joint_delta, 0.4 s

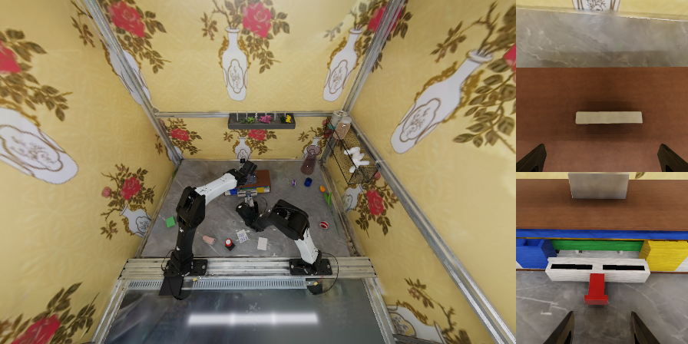R joints 56 118 52 29 43 28, 349 7 44, 90 10 -43, 10 -99 -1, 49. L joints -38 122 102 -37 -26 -35, 462 32 138, 65 4 -75, 8 -100 1, 94. Camera -134 -53 893, 65 0 -76, 0 -100 -1

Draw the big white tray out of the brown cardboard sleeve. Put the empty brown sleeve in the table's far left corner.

R510518524485524509499 L493530548464499490500
